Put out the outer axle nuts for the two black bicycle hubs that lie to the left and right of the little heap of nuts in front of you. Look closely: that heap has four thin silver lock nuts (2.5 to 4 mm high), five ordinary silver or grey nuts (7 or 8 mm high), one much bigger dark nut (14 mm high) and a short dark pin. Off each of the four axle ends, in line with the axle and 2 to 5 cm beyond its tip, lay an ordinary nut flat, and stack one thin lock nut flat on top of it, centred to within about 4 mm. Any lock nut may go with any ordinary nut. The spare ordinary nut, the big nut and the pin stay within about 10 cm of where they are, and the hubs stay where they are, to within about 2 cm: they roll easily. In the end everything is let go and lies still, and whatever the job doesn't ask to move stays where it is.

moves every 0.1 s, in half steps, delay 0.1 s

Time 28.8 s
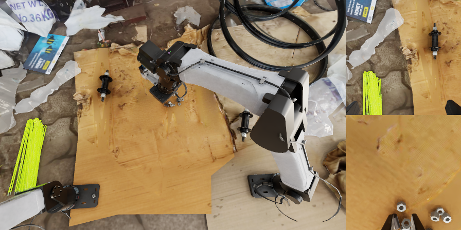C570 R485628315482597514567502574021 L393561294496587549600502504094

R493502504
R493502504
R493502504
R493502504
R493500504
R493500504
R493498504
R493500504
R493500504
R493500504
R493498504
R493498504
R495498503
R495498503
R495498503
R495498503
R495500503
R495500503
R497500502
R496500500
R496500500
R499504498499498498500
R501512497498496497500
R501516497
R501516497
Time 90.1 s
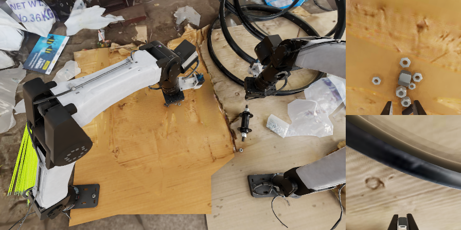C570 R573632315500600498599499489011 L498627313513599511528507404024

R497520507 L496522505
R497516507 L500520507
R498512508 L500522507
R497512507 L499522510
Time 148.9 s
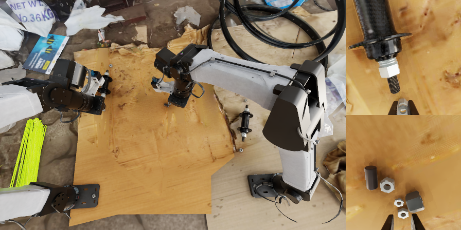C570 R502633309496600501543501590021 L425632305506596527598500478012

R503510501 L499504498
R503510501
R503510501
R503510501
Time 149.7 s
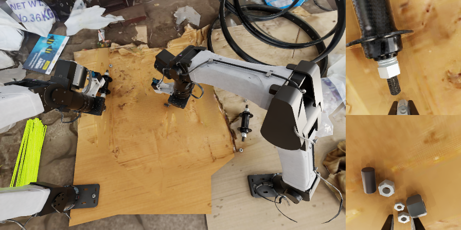C570 R502635309497600500543501590021 L425632305506596527598500478012

hold
hold
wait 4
R501502502 L500500500500500500523
R501506502 L500500500500500500523
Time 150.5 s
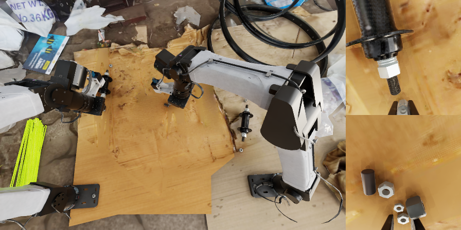C570 R502635310497600500543501590021 L425632305506596527598500478015

R501510502 L500500500500500500518
R503512501
R502510499
R502510499
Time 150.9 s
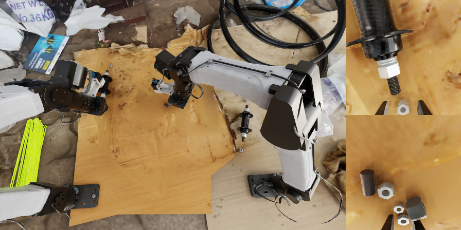C570 R502635309497600500543501590021 L425632305506596527598500478033

R502510499
R503510501
R503510501
R503510501
R502510499
R502510499
R502510499500502500478
R503510501500502500479
R503506498500502500489
R503506498500502500489
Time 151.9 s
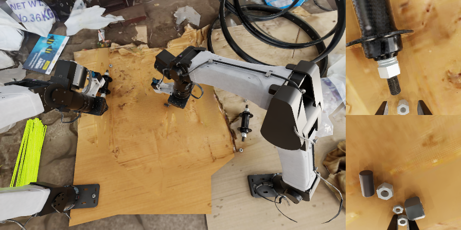C570 R502635310497600501543501590012 L425632305506596527598500478033

R503506498500502500489
R503506498
R503508498
R503506498
R503506498
R503508498
R503506498
R503506498
R503506498
R502474499502502503490 L502476499502500499500
R501442502506502506490 L502452496506500498500
R503410498506504506490 L509420492506500498486
R505376497507506507490 L516390492508500497486
R519366485507516507490 L545398500506500498492
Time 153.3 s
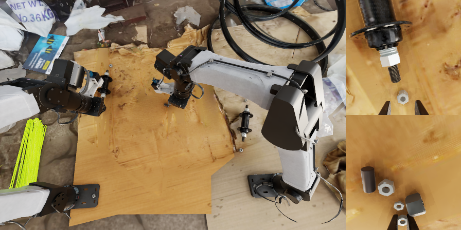C570 R503632309497600500543501590012 L425625304506596527598500479020

R535372473507528507490 L567424497500500500500
R544398465503530505490 L572458490494498502500
R556440454500534500490 L571482492491494504500
R560474452499538498490 L569494501492492505500
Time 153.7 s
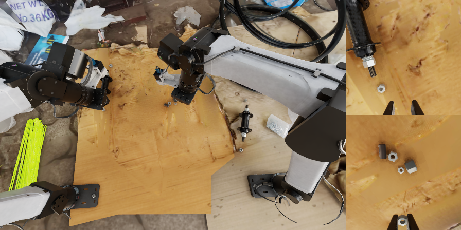C570 R507618305494600503552500585012 L437616304509596527597498476020

R563490450499540498490 L576496508493492507500
R555484460504540502490 L581494512496492505500
R546476468509540506490 L582492514496490505500
R544472472512540507490 L580492513498490504500
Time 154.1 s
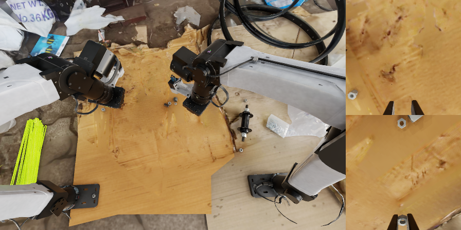C570 R518621295500600498566502575012 L450618306507597522597498477020

R544476472512542507490 L581492512496490505500
R545480471510542505490 L580494510496492505500
R547482473510542505490 L580494510496492505500
R547480473510542505490 L581494508497492507500
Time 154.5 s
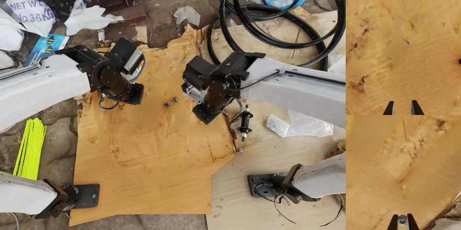C570 R526621288500600498578501563012 L465619308507598520598497478020

R548478474510542505490 L581494508497492507500
R546478475512540504490 L580492506497492507500
R548478474511542502490 L577494505497494507500
R551480472511542502490 L577494505495494508500
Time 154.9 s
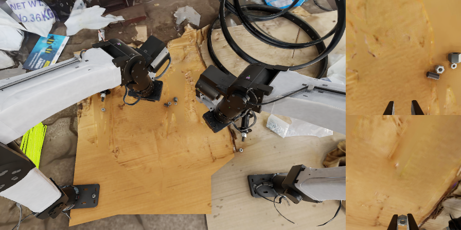C570 R533620281499600499587501549012 L480619311507598518598497479020

R553482471511542502490 L573494503495494508500
R558484465510544501490 L572502501497494509500
R565484461510548501490 L566510496495494510500
R556486469510542501490 L547512491495496510500
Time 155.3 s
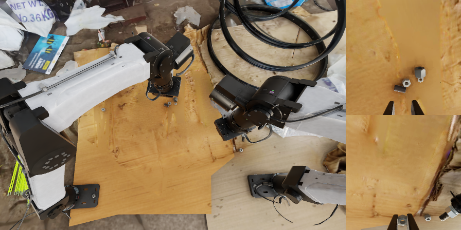C570 R542620274499600500595501532012 L494620314507598517598496481020

R561486466509542499490 L524522489497496509500
R566488462506542498490 L506528487498496511500
R570490460505540497490 L502526492500496507500
R564504463505538497490 L502526492500498507500
